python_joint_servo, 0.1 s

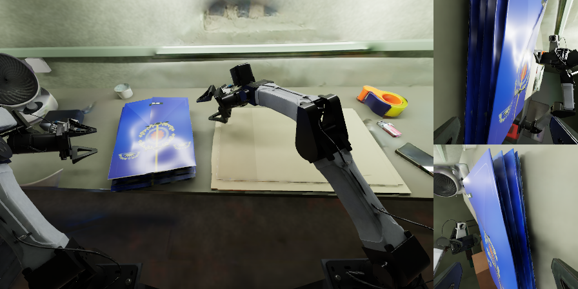R joints 26 156 140 -24 -47 58, 537 69 98, 14 89 -43, -6 -43 -90, 91. L joints 39 131 100 -84 63 29, 381 445 107, 41 -81 -41, 18 -37 91, 89. Camera -50 10 554, 66 3 -75, -1 -100 -5
right.servo_j([0.453, 2.718, 2.438, -0.412, -0.829, 1.011])
right.gripper.move(0.091)
left.servo_j([0.677, 2.287, 1.741, -1.466, 1.098, 0.499])
left.gripper.move(0.089)

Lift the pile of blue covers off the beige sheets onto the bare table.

finish()
